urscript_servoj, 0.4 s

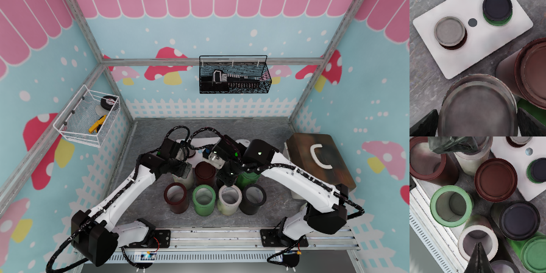R joints 59 90 104 -81 0 0, 180 -15 266, 20 32 -93, 85 -53 0, 0. L joints -28 71 62 -50 0 0, 273 160 172, 45 -24 -86, -47 -88 0, 88. Camera -115 47 878, 63 0 -78, -1 -100 0
servoj([1.0229, 1.5748, 1.8112, -1.4142, 0.0051, 0.0058]) # right
rq_move(255) # right
servoj([-0.4923, 1.2306, 1.0805, -0.8800, -0.0017, -0.0004]) # left
rq_move(30) # left

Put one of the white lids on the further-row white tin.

servoj([-0.4998, 1.2468, 1.0824, -0.8799, -0.0085, -0.0104]) # left
rq_move(34) # left
